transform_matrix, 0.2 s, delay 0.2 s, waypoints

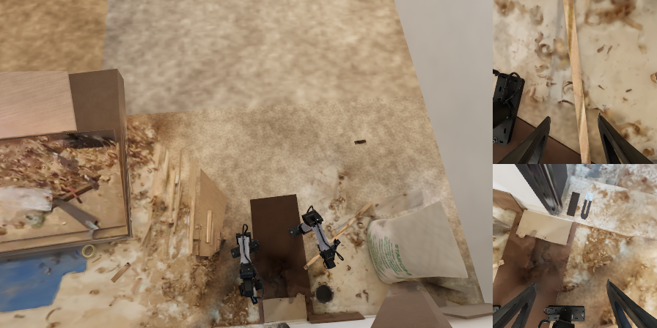R 277 -277 318, 49 1 -87, -1 -100 -1, 92. L 189 311 111, -15 37 -92, 96 26 -5, 63. Camera 186 -283 2440, -31 11 -94, 33 94 0
right matrix: 0.869 -0.007 0.494 0.277 -0.011 -1.000 0.006 -0.277 0.494 -0.011 -0.869 0.318; gripper: 0.092
left matrix: -0.223 0.963 -0.152 0.189 0.892 0.265 0.368 0.311 0.394 -0.053 -0.918 0.111; gripper: 0.063

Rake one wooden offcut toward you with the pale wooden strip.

left matrix: -0.333 0.927 -0.176 0.186 0.846 0.376 0.379 0.317 0.418 -0.022 -0.908 0.105; gripper: 0.064
